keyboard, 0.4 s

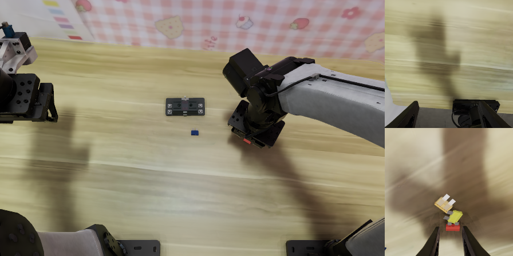R 130 601 218, 0 100 0, 84 1 -54, 31. L -285 432 194, -1 100 0, 100 1 0, 76. Camera 622, 0 93 37, 100 0 0

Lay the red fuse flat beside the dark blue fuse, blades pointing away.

R> x1
